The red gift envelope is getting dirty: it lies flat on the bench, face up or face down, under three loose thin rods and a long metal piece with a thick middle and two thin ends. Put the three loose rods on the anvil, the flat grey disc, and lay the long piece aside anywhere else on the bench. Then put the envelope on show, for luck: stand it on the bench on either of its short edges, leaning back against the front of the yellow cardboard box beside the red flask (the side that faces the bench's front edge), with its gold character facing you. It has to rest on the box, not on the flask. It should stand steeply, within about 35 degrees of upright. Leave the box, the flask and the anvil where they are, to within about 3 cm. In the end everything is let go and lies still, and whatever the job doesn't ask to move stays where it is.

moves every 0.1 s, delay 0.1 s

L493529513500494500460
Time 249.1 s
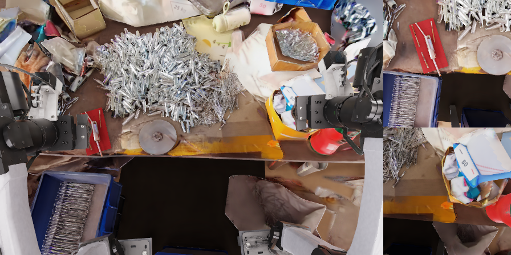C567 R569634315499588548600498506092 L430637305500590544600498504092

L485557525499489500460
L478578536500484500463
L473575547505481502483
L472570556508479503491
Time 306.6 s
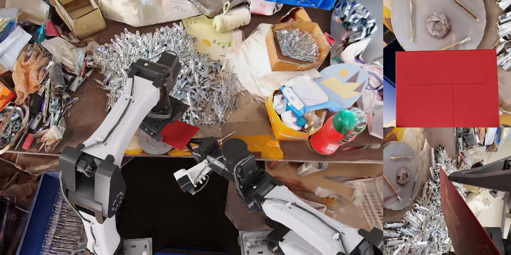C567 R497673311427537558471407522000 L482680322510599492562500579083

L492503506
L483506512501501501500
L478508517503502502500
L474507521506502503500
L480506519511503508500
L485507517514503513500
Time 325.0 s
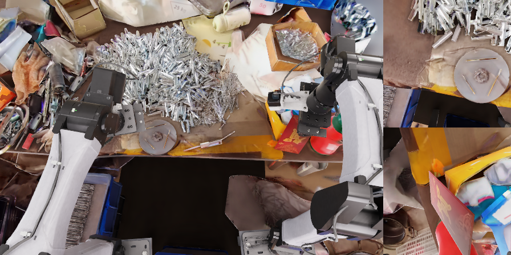C567 R575661322501600508518492598091 L451661320493592538598500520091

hold
hold
hold
hold
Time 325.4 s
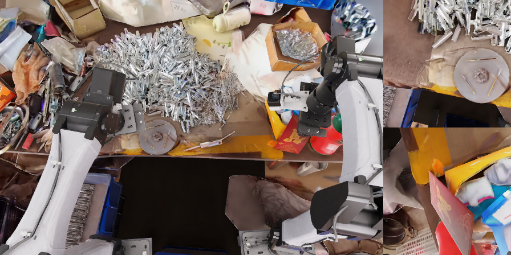C567 R575661322501600508518492598091 L451661320493592538598500520091

done
